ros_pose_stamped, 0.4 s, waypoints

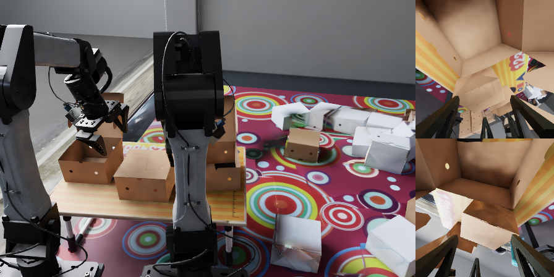R 302 -64 117, 16 26 -95, -94 -26 -23, 87. L 327 89 125, 17 -26 -95, 89 -38 26, 87. Camera -430 -195 579, 86 5 -50, 6 -100 0
right_pose: {position: {x: 0.3015, y: -0.0643, z: 0.1167}, orientation: {x: -0.795, y: 0.587, z: 0.014, w: 0.154}}
right_gripper: {position: 0.0874}
left_pose: {position: {x: 0.3270, y: 0.0891, z: 0.1250}, orientation: {x: 0.831, y: 0.533, z: -0.002, w: 0.158}}
left_gripper: {position: 0.0868}

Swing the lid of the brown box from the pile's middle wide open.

right_pose: {position: {x: 0.3024, y: -0.0622, z: 0.1044}, orientation: {x: -0.788, y: 0.599, z: 0.012, w: 0.139}}
right_gripper: {position: 0.0879}
left_pose: {position: {x: 0.3183, y: 0.0766, z: 0.1025}, orientation: {x: 0.824, y: 0.543, z: -0.036, w: 0.155}}
left_gripper: {position: 0.0879}
